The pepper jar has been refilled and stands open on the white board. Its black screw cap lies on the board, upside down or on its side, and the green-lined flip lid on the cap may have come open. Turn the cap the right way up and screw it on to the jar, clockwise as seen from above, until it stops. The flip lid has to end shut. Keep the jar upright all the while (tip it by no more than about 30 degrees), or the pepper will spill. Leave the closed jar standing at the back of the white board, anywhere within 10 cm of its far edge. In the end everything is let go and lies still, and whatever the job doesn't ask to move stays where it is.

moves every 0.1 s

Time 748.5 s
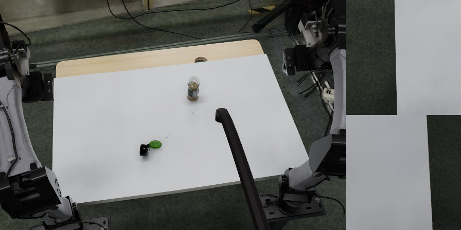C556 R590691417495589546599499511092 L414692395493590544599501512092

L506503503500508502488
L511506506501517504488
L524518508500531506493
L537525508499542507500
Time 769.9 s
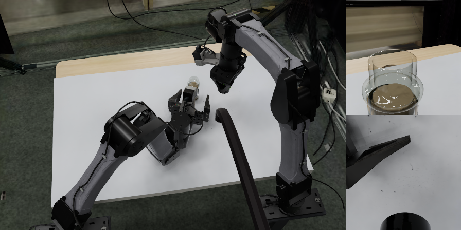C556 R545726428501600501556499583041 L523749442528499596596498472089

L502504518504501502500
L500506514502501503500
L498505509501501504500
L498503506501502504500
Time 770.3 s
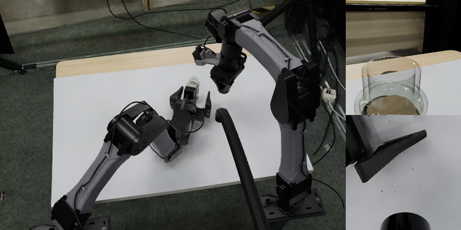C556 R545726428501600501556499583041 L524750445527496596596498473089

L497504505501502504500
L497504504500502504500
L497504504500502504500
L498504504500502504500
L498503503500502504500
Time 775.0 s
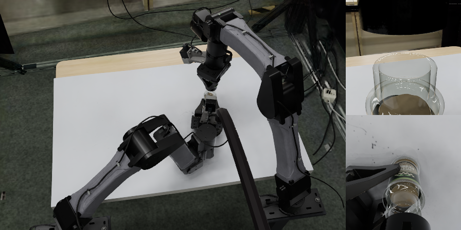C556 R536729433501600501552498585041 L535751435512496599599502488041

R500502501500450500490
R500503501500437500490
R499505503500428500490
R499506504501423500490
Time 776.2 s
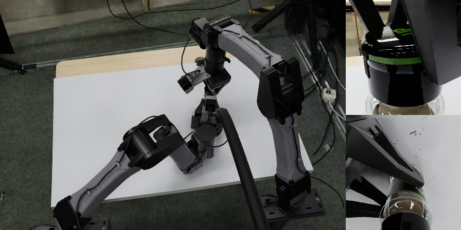C556 R537737434501600500456500590041 L535751435512496599599502489041

R501512500
R501512500
R501512500
R501512500
R501512500
R501512500
R501512500
R501512500
R501512500500505500490
R501512500500511500490
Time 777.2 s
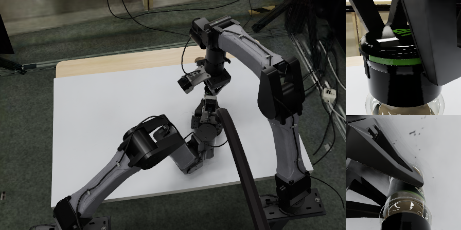C556 R537737434501600501457500590041 L535751435512496599599502489041

R501512500500522500490
R502512500500531500490
R501512500500541500490
R501511500500548500490
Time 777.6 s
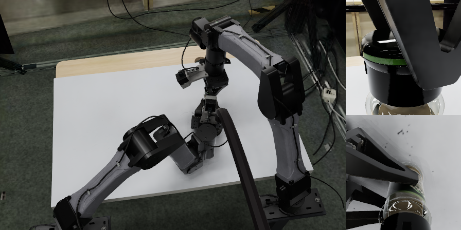C556 R537737433501600501484499599041 L535751435512496599599502489041

R501512500500552500490
R501511501500554500490
R501512501500555500490
R501512501501556500490
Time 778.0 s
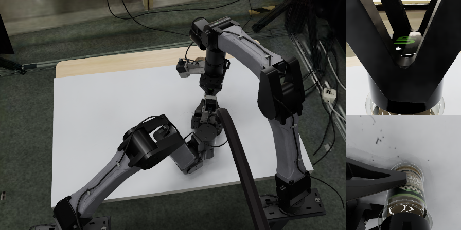C556 R536738432502600500534499594041 L535751435512496599599502489041

R501513501501556500490
R501513501501556500490
R501514501501556500490
R501516501501557500490
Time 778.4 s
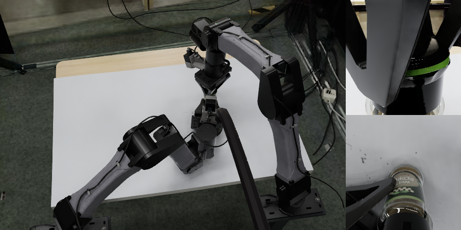C556 R535738432502600500576498565041 L535751435511496599599502489041

R501516501501557500490
R501516501500558500490
R501513501500558500490
R501513501500559500490
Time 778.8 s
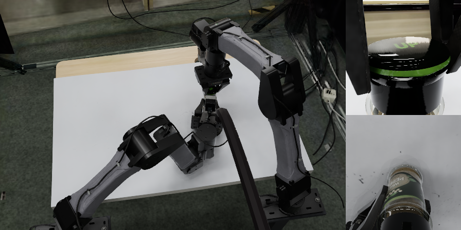C556 R534738432502600500598498519041 L535751435511496599599501489041

R502514501500559499490
R502514501500560499490
R500500500500500500490
R500500500500500500490 L497500500
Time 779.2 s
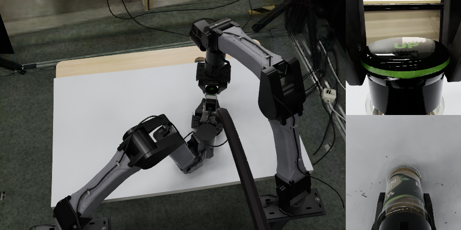C556 R534738432503600500599497489041 L536751435513496599599502487041

R499500500500496501490 L497499500
L498500500
hold
R500501500499505500490
R500502500499512500490
R500504500499518500490
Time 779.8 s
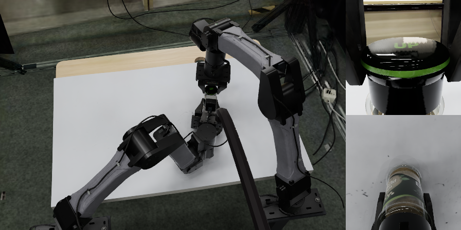C556 R534738432503600499599497489041 L535751435513496599599502488041

R500505500499523501490
R500500500500500500490
R500500500500500500490 L498500500
L498500500
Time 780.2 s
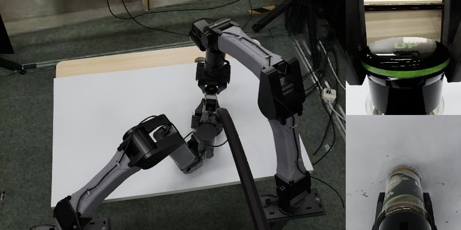C556 R534738432503600499599497488041 L536751435512496599599502488041

hold
hold
R500500500500501500534
R500500500500501500534
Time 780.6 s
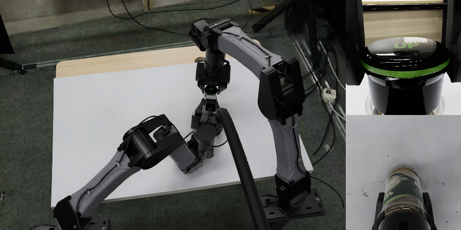C556 R534738432503600499599497488058 L535751435511496599599502489041

R501500501500501500530
L502500499
L503500499500503499490
L503500499500503499490
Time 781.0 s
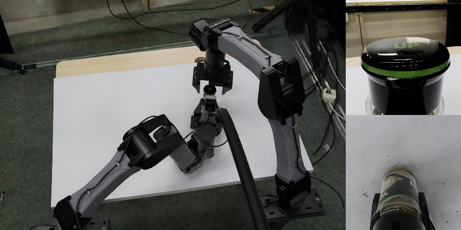C556 R534738432503600499599497487074 L534751435510496599599503490041

L503500499
R502498498499500499500 L503500499
R504496495497500498500 L504500499
R505490494497498498500 L503500500
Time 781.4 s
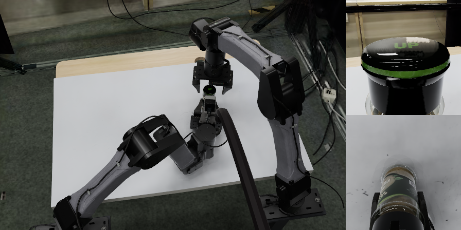C556 R534737432504600499599496487074 L534751435510496599599503490041

R505485495498497498500 L503500500
R510475499503494501500 L503500500
R514468504507491503500 L503501500
R529458501514487505500 L503501501499502501490
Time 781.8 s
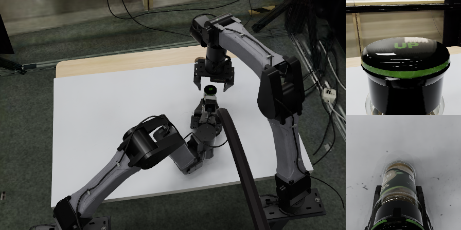C556 R536734432503600499600497491074 L535751435512496599599503488041

R543444499520485507500 L503502503498502502490
R556439490526484507500 L504500510497503502490
R559444488530483506500 L504499517497503503490
R557461481530483502500 L502498532496503504490
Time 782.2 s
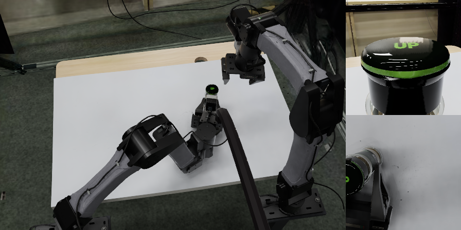C556 R555718425496599516600504501074 L536751436516497599599503484041

R555472478529483499500 L499497546496502504490
R547482479527485497500 L494498558496500503490
R541487480526488497500 L492499564497499501490
R528493486520492497500 L493501562
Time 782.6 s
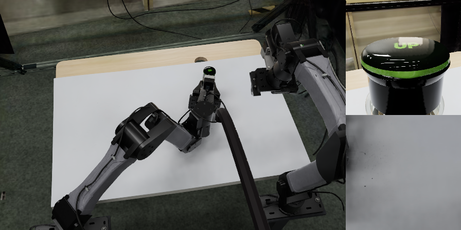C556 R571714413495594534599502510074 L534747454515500599599505485041

R519497490515496498500 L494508558499500499490
R508497501511497499500 L494513546499499500490
R503497507509497499500 L495512538500499499490
R501495510509498500500 L496509526501498498490
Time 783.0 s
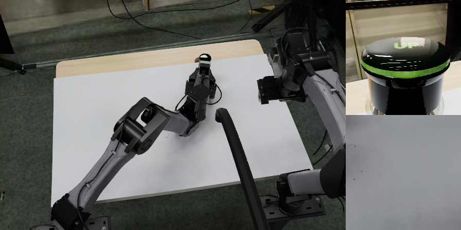C556 R575715409496593537599500511074 L532750468514501599599505486041

R500495510509498500500 L497504519503498496490
R500495510509498500500 L497502513503498496490
R500495510509498500500 L496502510503497496490
R500494509509498500500 L495502509503497497490
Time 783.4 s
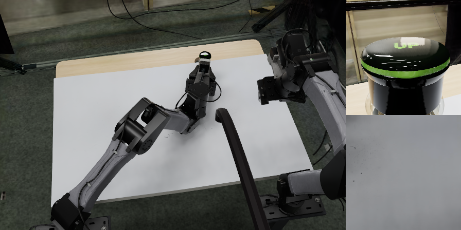C556 R575715410496592539599500513074 L532751471515500599599504485041

R500494508508499500500 L494502508502497497490
R500495507505500500500 L494502507502497497490
R500498505 L494502506502497497490
R500500503 L494502506502497497490
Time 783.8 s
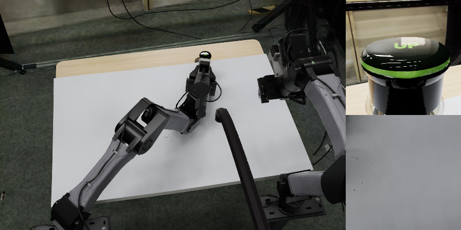C556 R575713412495590544599499513074 L532751471514500599599504486041

L494502506502497497490
L494502505502497498490
L494502503501498499490
L496502502
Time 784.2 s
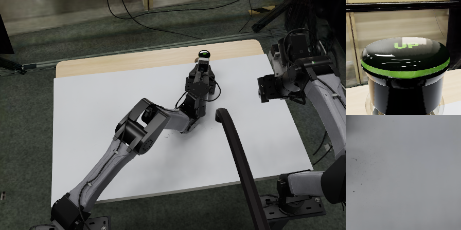C556 R575713412495589545599499513074 L532751473514498599599502486041

L497502501
L498501500
L498501500
L499502500
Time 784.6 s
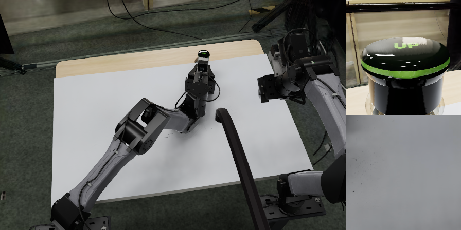C556 R575713412495590544599499513074 L532751473513498599599502487041

L499502500
L499501500
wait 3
L499501500500500500535
L499501500500500500535
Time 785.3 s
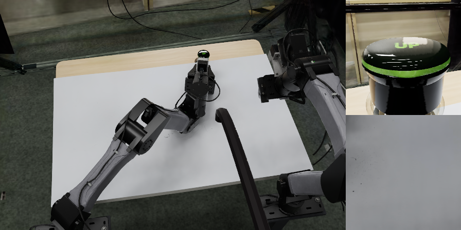C556 R575714412495590544599499513074 L531751473513498599599502487059

L499501500500500500530
L501501499
L502501498
L502501498
L502501498
L501503496498500500500
L500505494496499500500
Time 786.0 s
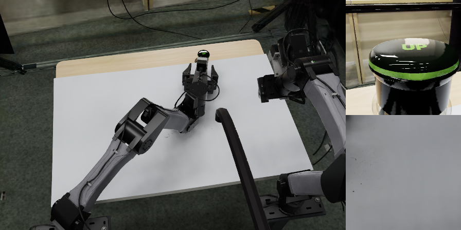C556 R575714412495590544599499513074 L530751473512498599599502488074

L498503487492499501500
L496499481489498501500
L495486473487498501500
L498481465485499502500
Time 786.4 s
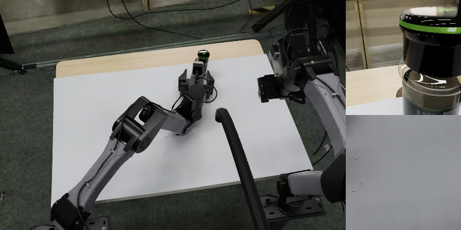C556 R575714412495590544599499513074 L526754468509508599600502490074

L502472462487500502500
L504464463489501501500
L505460473495501499500
L505460480498502498500
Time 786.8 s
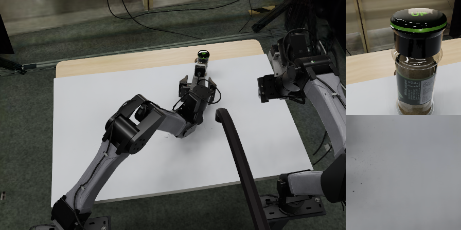C556 R575714412495590544599499513074 L527749459511517598599503489074

L503469488
L502478492
L503480493
L503479494
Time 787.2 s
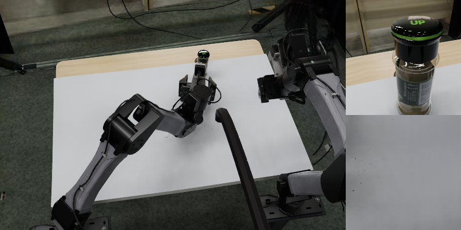C556 R575714412496590544599499513074 L527748458511518598599503488074

L503478494
L503478494
L504478495
L504481497
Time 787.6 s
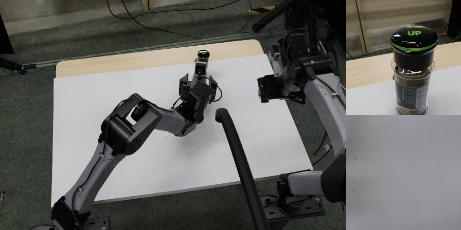C556 R575714412496590544599499513074 L528744456512518598599503488074

L502490499
hold
L499504500
L499504500
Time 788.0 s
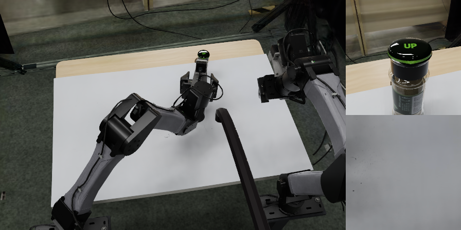C556 R575714412495590544599499513074 L528742456512518598599502487074

L499503501
L499502501
L499502501
L499502501
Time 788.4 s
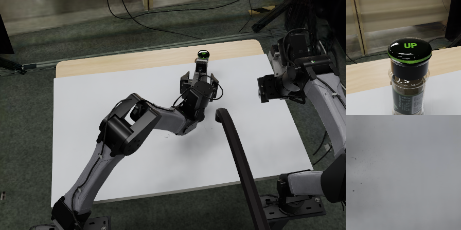C556 R575713412495590544599499513074 L528742456512518598599502487074

L499502500
L499502500
L499502500
hold
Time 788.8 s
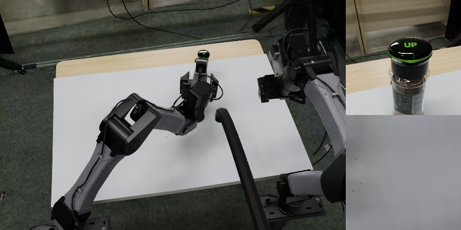C556 R575713412495590544599499513074 L528742456512518598599502487074

hold
hold
hold
hold
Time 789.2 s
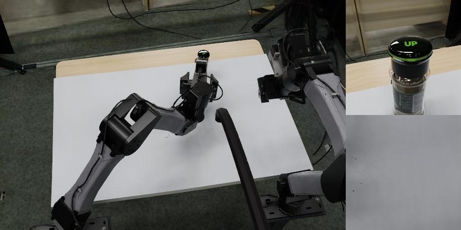C556 R575713412495590544599499513074 L528742456512518598599502487074

done
